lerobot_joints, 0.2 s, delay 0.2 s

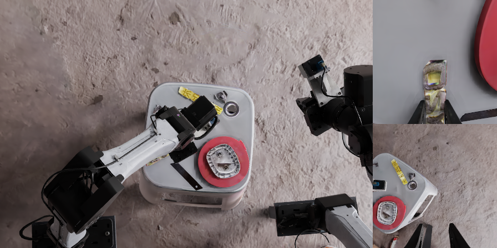R joints 5 61 65 -62 -11 -17, 257 -254 234, 50 24 -83, 42 -91 -1, 35. L joints -53 114 73 -49 0 12, 213 33 13, 1 1 -100, -91 -42 -1, 26. Camera 60 21 1065, 19 -2 -98, -8 -100 0
{"right_j1.pos": 5.1, "right_j2.pos": 61.3, "right_j3.pos": 64.6, "right_j4.pos": -61.6, "right_j5.pos": -11.1, "right_j6.pos": -17.0, "right_grip.pos": 37, "left_j1.pos": -52.9, "left_j2.pos": 113.9, "left_j3.pos": 72.7, "left_j4.pos": -49.4, "left_j5.pos": -0.5, "left_j6.pos": 12.5, "left_grip.pos": 27}

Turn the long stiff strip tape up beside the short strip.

{"right_j1.pos": 7.2, "right_j2.pos": 52.7, "right_j3.pos": 51.1, "right_j4.pos": -49.0, "right_j5.pos": -27.1, "right_j6.pos": -20.8, "right_grip.pos": 50, "left_j1.pos": -50.8, "left_j2.pos": 98.6, "left_j3.pos": 69.1, "left_j4.pos": -50.1, "left_j5.pos": 6.1, "left_j6.pos": 17.2, "left_grip.pos": 23}
